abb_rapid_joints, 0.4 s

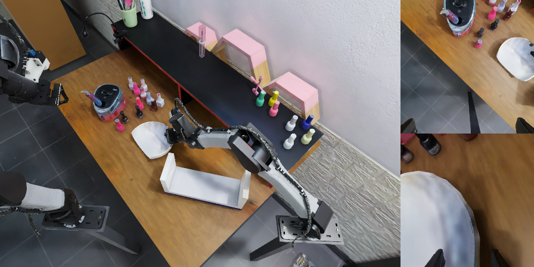R joints 54 155 112 0 4 31, 397 122 55, 49 54 -68, 45 -83 -33, 46. L joints 12 78 97 -84 7 12, 276 440 414, 44 -3 -90, -3 -100 1, 93. Camera -174 -31 965, 54 2 -84, 5 -100 1
T_ROB_R: MoveAbsJ [53.6,155.3,112.0,0.0,4.3,30.8], vmax, fine, tool0;
T_ROB_R: g_MoveTo 46.1;
T_ROB_L: MoveAbsJ [12.5,77.8,97.5,-84.1,6.9,12.3], vmax, fine, tool0;
T_ROB_L: g_MoveTo 93.2;

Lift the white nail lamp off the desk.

T_ROB_R: MoveAbsJ [53.3,159.0,117.3,-3.2,5.5,30.8], vmax, fine, tool0;
T_ROB_R: g_MoveTo 45.7;
